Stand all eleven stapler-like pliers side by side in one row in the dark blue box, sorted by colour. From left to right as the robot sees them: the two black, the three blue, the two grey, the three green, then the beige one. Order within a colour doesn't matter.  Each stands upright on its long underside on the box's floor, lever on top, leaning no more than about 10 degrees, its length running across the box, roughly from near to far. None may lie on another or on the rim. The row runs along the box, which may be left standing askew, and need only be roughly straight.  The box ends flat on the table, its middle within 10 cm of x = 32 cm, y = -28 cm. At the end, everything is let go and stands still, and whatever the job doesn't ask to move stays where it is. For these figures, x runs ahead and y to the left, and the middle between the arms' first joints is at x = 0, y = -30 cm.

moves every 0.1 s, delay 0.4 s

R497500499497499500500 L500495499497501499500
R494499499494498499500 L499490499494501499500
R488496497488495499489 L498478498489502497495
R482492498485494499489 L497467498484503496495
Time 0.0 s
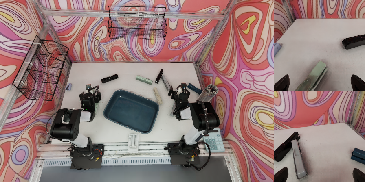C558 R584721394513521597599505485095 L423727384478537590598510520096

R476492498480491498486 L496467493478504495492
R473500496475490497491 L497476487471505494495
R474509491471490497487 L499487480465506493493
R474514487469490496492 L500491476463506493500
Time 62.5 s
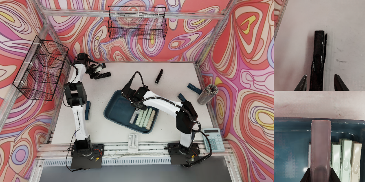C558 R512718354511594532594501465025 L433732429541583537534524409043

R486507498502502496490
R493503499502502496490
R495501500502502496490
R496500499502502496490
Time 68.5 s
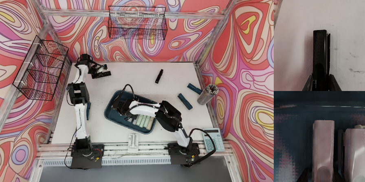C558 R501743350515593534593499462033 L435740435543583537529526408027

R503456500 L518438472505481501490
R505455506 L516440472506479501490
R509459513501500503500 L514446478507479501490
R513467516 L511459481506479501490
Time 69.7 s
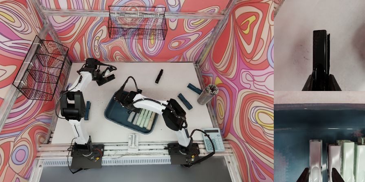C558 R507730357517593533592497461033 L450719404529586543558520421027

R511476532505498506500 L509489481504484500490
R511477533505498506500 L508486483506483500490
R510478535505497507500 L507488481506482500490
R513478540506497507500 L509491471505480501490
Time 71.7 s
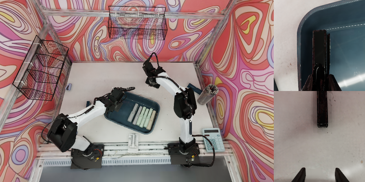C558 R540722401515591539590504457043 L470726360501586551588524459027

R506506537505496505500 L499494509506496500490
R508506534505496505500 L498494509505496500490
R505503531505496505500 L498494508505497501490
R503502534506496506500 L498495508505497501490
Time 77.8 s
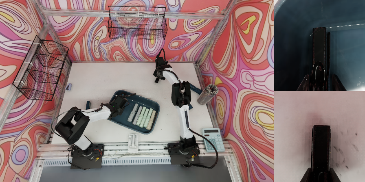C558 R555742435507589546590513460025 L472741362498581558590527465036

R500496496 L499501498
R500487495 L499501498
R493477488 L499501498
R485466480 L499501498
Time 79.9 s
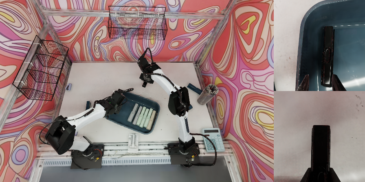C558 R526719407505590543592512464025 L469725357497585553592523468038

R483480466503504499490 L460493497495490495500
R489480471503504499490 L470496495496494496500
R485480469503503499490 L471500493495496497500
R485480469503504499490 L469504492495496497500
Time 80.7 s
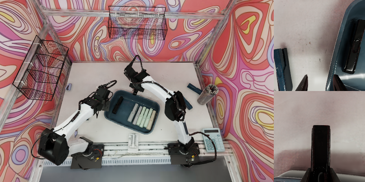C558 R509718389505590542593512465025 L450720355496589546599511488040

R482478469504504500490 L465510492496496496500
R486479476504503499490 L474506495498498497500
R485488474503503498490 L479508495499500497500
R485495473502504497490 L480509496499501497500
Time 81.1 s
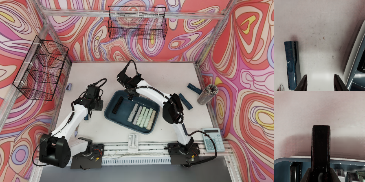C558 R501718380505591542593511465025 L439721353495591542600507496043

R482501470502504497490 L473512496499499497500
R488502476502503496490 L480508499
R491507479502503496490 L488506501501502498500
R495509486502504497490 L494505502501503499500
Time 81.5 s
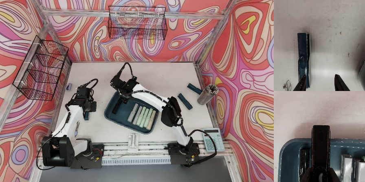C558 R493714371502590544593514466025 L429725351496593536600503504044

R496510489503504497490 L493505502501502499500
R496511490503504497490 L493504501
R496510489503503497490 L494503501
R498508492503502497490 L496502502
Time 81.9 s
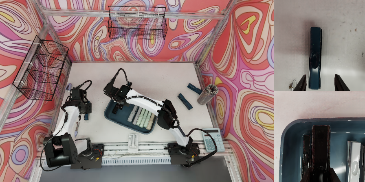C558 R486718363503590544593513466025 L422729349496594535600501508044

R502507495503502497490 L498501502
R504507498503502497490 L500500502
R504507498503502497490 L500500502
R502506497503502497490 L499499502
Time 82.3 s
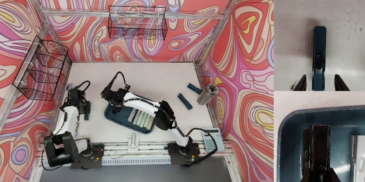C558 R483721360504590544593513465025 L420730349497594534600500508044

R502506496503502497490
R502508496502501497490
R504506497502501497490
R505503498502501497490
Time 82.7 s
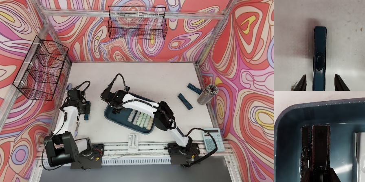C558 R482724359504590544592514464025 L420730349497594535600500507044

R505500498502502497490
R505499498502501496490
R506499498502501496490
R506499498502501496490
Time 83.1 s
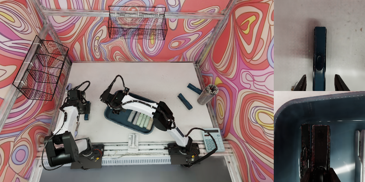C558 R481726358503590544592514464025 L420730349497594535600500507044

R505498498502501497490
R505497498502501497490
R505497498502501497490
R505497498502501497490
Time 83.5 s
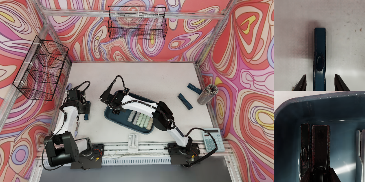C558 R481727358504590544592514464025 L420730349498594535600500506044

R505497498502501497490
R506497498502501497490
R506498498502501497490
R506498499502501497490
R506498499501501497490
R506498499501501497490
R506499499501501497490
R505499499
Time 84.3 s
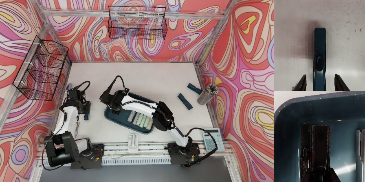C558 R481727358504589545592514464025 L420730349498593535600500506044

R504504500500500495490
R503510501499500493490
R501518502498500492490
R501521502498500492490
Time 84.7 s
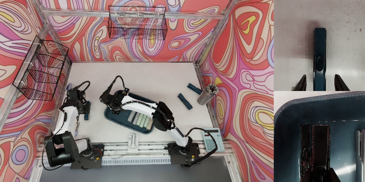C558 R481726358504589545592514463025 L420730349498593535600500506044

R503523501499500494490
R504523500500500496490
R504520501
R502519501
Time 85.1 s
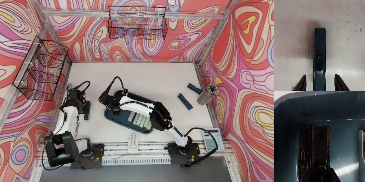C558 R480731359508589544592510463025 L420730349498593535600500506044

R497513504
R493509505
R493508505 L500507502
R494506504 L500513504
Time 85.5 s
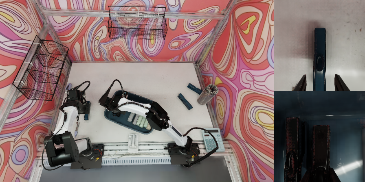C558 R481739358512590542593505463025 L420730349498593535600500506044

R498506502 L500522506
R500506501 L500527508
R499506501500500499514 L499526510
R500505501500500499508 L499524511503500500500
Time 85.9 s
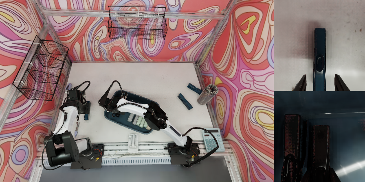C558 R480742359512589543593506463025 L420731350498594535600500506044

R500505501500500499505 L499519510504500501500
R500502501 L499516509504500501500
L500509508504500501500
L500504507503500500500
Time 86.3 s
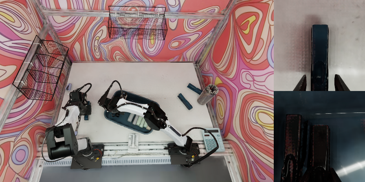C558 R479742359512589543593506463031 L420740350498595532600500506044

R501491501 L500500504502500500464
R501482501 L501501501501500500464
R500468501 L501501500500500500482
R503459500 L501501500500500500485
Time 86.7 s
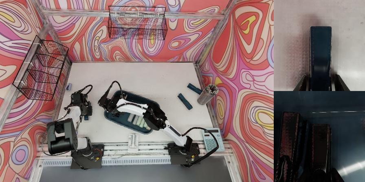C558 R479743360512589543593505463032 L419745352498594534600500506044

R517462500499497497500 L501492500500500500485
R532469500498495496500 L502483500500500500485
R547475499497491495500 L508472500500502500490
R547468505498489499500 L515462501501504500490
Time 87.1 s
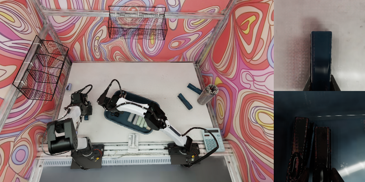C558 R477738360509589544593508463032 L419745353498594535600500506025

R542464509499488503500 L520458501501505500490
R523471508500490505500 L516471498500503500490
R522477505499489504505 L518473494498503500490
R526482504498488503505 L522472493497504500490
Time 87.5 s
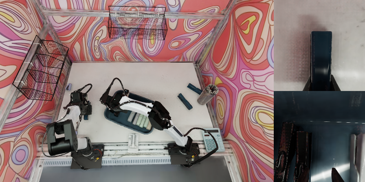C558 R487733359515590541595499468032 L420741353498594535600500505025

R536482502496486502500 L528462496499506500490
R527479504498489504500 L520467498500504500490
R526477506499489505500 L520471495500503501490
R527481504499487504500 L524474493498504501490
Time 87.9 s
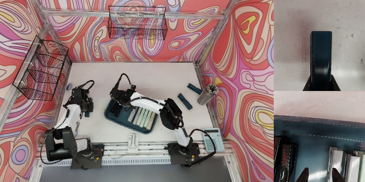C558 R499727362511590542597499475035 L425732353501593536600499500025

R536484501497485503500 L532469494499506501490
R527485502498488503500 L522473497500504501490
R527484504499488504505 L522479497500503501490
R527487503499486504505 L525485495499503502490
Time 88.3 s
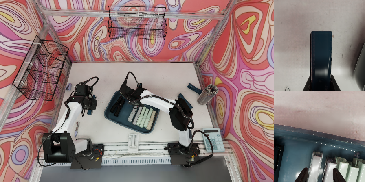C558 R510724363508592539599498483037 L433723354504593536600499493025

R535489501498484503500 L533485496499505502490
R526488502499487503500 L525487498500503501490
R525488503499486503500 L515491499
R527491502499485503500 L510494499500499501490
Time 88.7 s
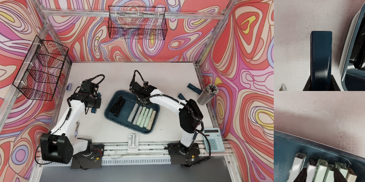C558 R522722365505593537600497492040 L442716354507593536599499485025

R535493501498484503500 L512495500
R527491502499487504500 L511494501501501501490
R524490502500486504500 L509494501
R525492502500484504500 L508494501
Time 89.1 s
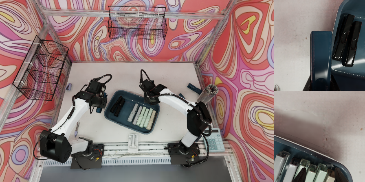C558 R533721366503594534600497502041 L451714353509593535598499480025

R534494501499483503500 L510494502502501501490
R526492501500486503500 L508494502
R523493501500485504500 L516495503502502501490
R524496499500484504500 L525496503502503501490
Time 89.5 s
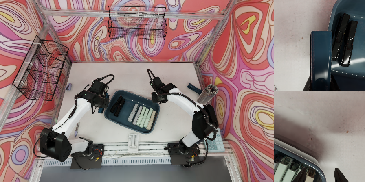C558 R545721367500595531599496511041 L454714353509594534598499478025

R534498500499484503500 L534498503502504501490
R526496500501487503500 L525497505503502501490
R522496500501486503505 L527500506504501500490
R523499499501485504505 L531503507504501500490
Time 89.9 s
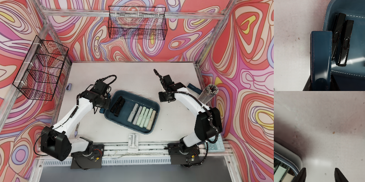C558 R556721369497596528598497520041 L457714353509594533597499476025

R531501500500485504500 L541507507504503500490
R525500500501488504500 L532503507504502499490
R521502500501487503500 L529504508505501499490
R522506500500486504500 L529505508505500498490
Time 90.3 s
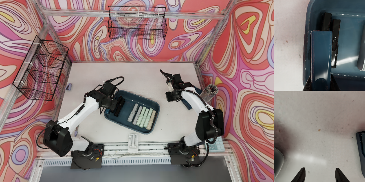C558 R568723370496597525596497528044 L466717352510595531596500470025

R529510501499487504500 L535511508505501499490
R523509501499490504500 L529508507504501499490
R517507502501489504500 L522503508505500499490
R514503505502489504500 L516497509505499498490
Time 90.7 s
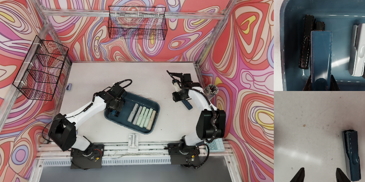C558 R579723371494597524594497535046 L476721352511595530594500466025

R516503506503490504500 L515496508505499498490
R516502507503492504500 L514497506504500499490
R511498508504492504500 L512498505504500500490
R505495509505492504500 L510497505504500500490
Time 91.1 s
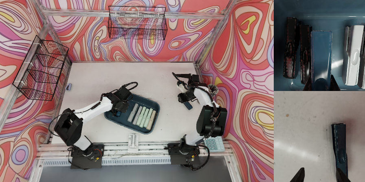C558 R589728370493598520592499540046 L483726352512595529593500464025

R503494509505493504500 L508495505504499500490
R503494508504494504500 L506494505504499499490
R503495508504495504500 L505494505503499500490
R504495508504496504500 L505494505503499500490
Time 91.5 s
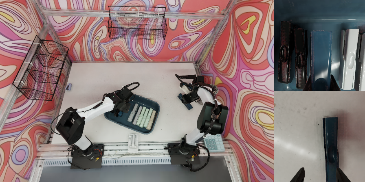C558 R596731370492598517590500544046 L486727353512595530593500463025

R503495506504496504500 L504494504
R503495507504496504500 L504495504
R500494507504497504500 L504495503
R497493507504497504500 L504495503
